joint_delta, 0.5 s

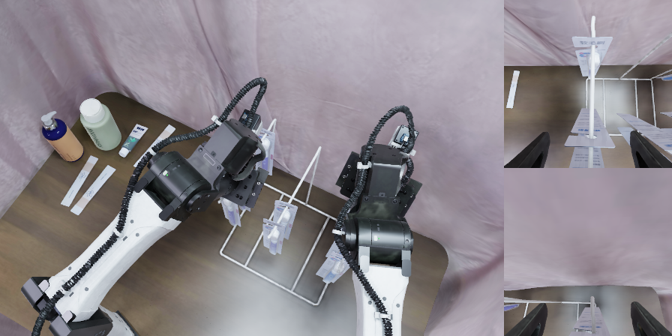R joints 22 105 115 -52 16 16, 475 -88 318, 77 2 -63, 0 -100 -3, 77. L joints -19 92 108 -74 -10 -15, 365 140 303, 56 0 -83, -1 -100 0, 77. Camera 64 -43 1063, 38 20 -91, 46 -89 0

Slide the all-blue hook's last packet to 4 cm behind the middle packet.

R501503488506496492495 L523540528594516534501
